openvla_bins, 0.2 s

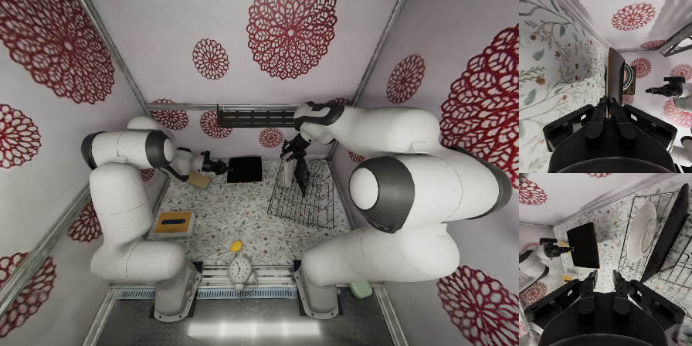R 136 -81 854, -51 54 67, 86 41 31, 32. L -183 -19 1009, 95 18 25, 31 -62 -73, 5. Camera 896, 0 -64 -77

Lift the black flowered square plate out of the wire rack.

133 126 132 126 138 124 95 122 125 142 128 122 134 1
